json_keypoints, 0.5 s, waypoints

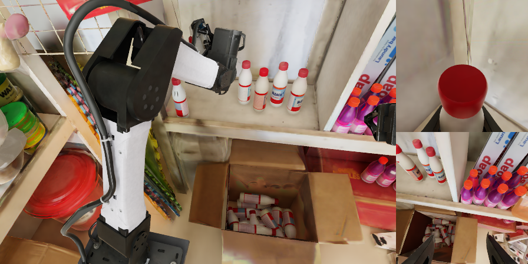R 295 -225 684, 74 14 -66, 18 -98 -1, 60. L 529 213 639, 74 62 -28, 64 -77 -2, 41. Camera -75 20 1043, 61 22 -76, 23 -97 -10
{"right": {"points": [206.4, -241.9, 762.8, 288.0, -185.4, 684.3, 302.7, -264.4, 683.9]}, "left": {"points": [440.2, 139.1, 672.1, 548.0, 189.7, 638.5, 509.5, 236.3, 639.6]}}

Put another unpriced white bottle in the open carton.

{"right": {"points": [206.3, -241.7, 762.8, 287.9, -185.4, 684.2, 302.6, -264.0, 683.8]}, "left": {"points": [251.0, 110.5, 724.4, 352.6, 114.7, 655.9, 338.5, 163.1, 656.4]}}
